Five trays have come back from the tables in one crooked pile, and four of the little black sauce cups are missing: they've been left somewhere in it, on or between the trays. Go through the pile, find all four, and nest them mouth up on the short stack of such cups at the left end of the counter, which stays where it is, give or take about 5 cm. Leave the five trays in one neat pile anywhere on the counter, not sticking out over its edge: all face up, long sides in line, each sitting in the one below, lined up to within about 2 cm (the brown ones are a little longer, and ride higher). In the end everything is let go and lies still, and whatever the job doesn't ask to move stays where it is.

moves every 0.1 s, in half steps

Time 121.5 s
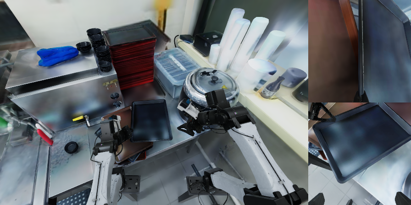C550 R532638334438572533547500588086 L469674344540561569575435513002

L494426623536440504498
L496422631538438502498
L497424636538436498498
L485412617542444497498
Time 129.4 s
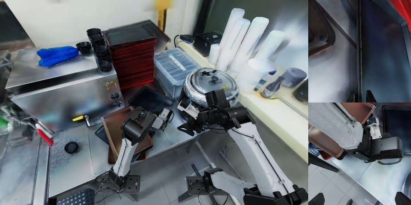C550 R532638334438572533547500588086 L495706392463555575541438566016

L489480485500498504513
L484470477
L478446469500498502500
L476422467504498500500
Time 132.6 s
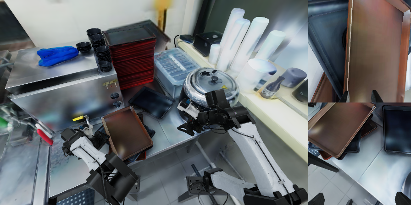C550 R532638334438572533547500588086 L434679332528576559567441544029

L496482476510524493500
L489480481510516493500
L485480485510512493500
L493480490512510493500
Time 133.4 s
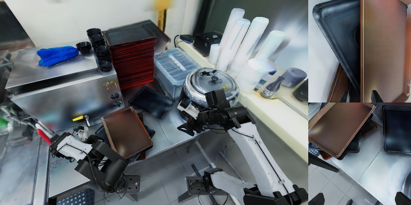C550 R532638334438572533547500588086 L428679327532576557570441539029

L523508509507498488500
L525510510505496488500
L519502511507496490500
L519496509507498490500
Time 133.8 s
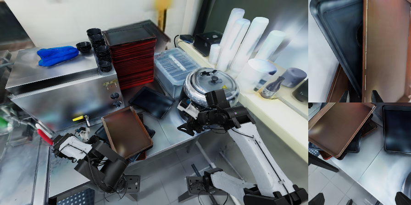C550 R532638334438572533547500588086 L429682328533576556569440541029

L516492507507498492500
L516490507507498490500
L516490507507498490500
L518490507507500490500
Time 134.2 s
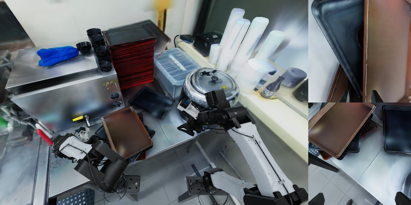C550 R532638334438572533547500588086 L428682328532576557569440541029

L518490505507500490500
L518490505507500490500
L518490505507500490500
L518490505507500490500
L518490505507500490500
L518492505507500492500
L516494503505500492500
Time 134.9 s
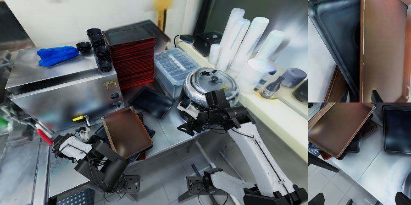C550 R532638334438572533547500588086 L429682328534574558567438540029

L512494501504500494500
L508494501
L506496500
L506496500
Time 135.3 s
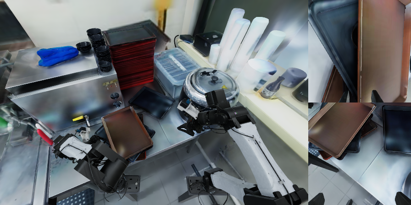C550 R532638334438572533547500588086 L430681329535573559567437539029

L506496500
L506496500
L506496500
L506496500
L504496500
L504498500
L504498500
L504498500
L504498500
L514510505502500502500
L525524510504502504500
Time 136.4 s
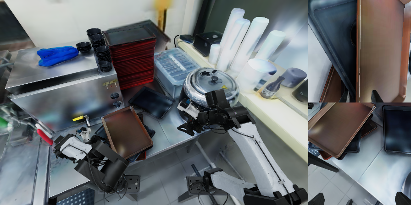C550 R532638334438572533547500588086 L432682329536572559566435539029

L527532516504500506500
L517530521506498508500
L503524522507496510500
L497518520505496508500
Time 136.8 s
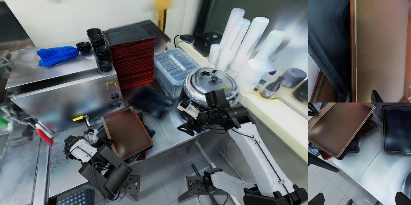C550 R532638334438572533547500588086 L438688330537572558566435538029

L491510519505496508493
L491506517505496508493
L491502513504496506491
L491500509504496506495
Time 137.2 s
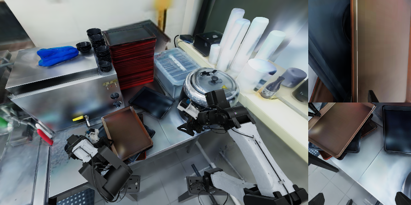C550 R532638334438572533547500588086 L438689331536572559567436538019

L489498509502498506494
L490498507502498506500
L492496506502498506500
L492496506502498506500
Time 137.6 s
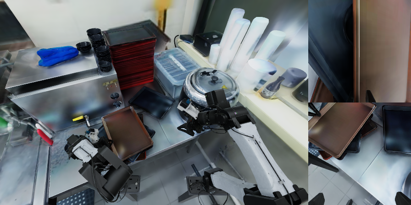C550 R532638334438572533547500588086 L438690331536572559566436538015

L492498506502498506500
L492498506502500506500
L492498505502500506485
L492498505502500506485
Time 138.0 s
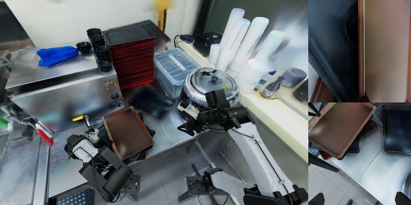C550 R532638334438572533547500588086 L438690331536572559567436538003

L492498505
L492496506
L492496506
L493494508504500504500
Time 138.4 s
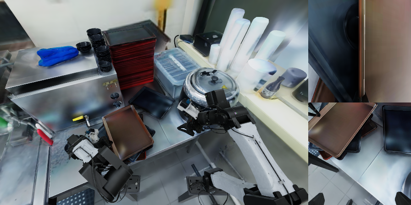C550 R532638334438572533547500588086 L438690331535573559567436539002

L509470511502492498498
L525444514501486492498
L544428529504484494498
L555424545508482497498
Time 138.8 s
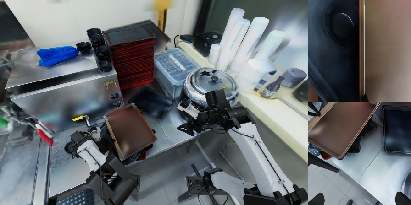C550 R532638334438572533547500588086 L444684332535572559565436540002

L558434554508484499498
L552446557508480501498
L542456561508478501498
L538462566512476503498
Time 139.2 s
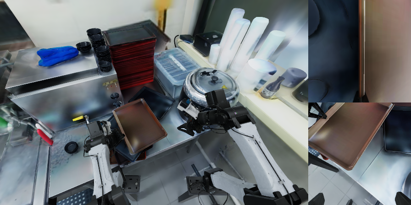C550 R532638334438572533547500588086 L456679337536572559566435539002

L539462574514478503498
L539458580518480503498
L521456575520480503498
L525450577522484503498
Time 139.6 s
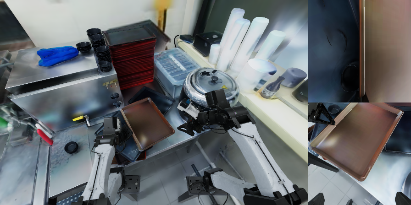C550 R532638334438572533547500588086 L468679341537574556566437541002

L537440578526492502498
L555430583530500500498
L541424578532500500498
L526424599536496498498
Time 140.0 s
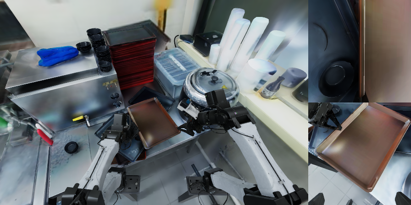C550 R532638334438572533547500588086 L477679345539576553568438539002

L521428615536494498498
L529430632536498498498
L521434641534496498498
L509434646536490498498
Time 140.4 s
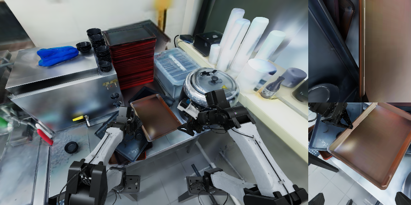C550 R532638334438572533547500588086 L480679357539576552568438539002

L497440648536486498498
L494440621536488498498
L490444621534484498498
L484446625532478498498
